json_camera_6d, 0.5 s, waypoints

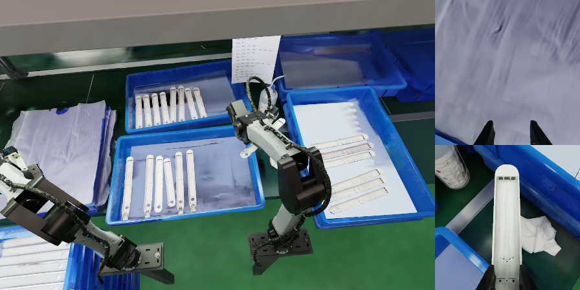R 173 -32 940, 49 4 87, 71 56 -43, 25. L -617 119 861, -23 14 96, 84 -47 27, 36. Camera 939, -2 -55 -84
{"right": {"position": [0.173, -0.032, 0.940], "rotation": [0.510, -0.824, -0.247, 0.706, 0.565, -0.428], "gripper": 0.025}, "left": {"position": [-0.617, 0.119, 0.861], "rotation": [-0.491, -0.871, 0.006, 0.839, -0.472, 0.270], "gripper": 0.036}}

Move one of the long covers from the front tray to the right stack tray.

{"right": {"position": [0.376, -0.091, 0.927], "rotation": [0.682, -0.607, -0.408, 0.368, 0.767, -0.525], "gripper": 0.014}, "left": {"position": [-0.617, 0.119, 0.861], "rotation": [-0.490, -0.872, 0.005, 0.840, -0.471, 0.271], "gripper": 0.035}}
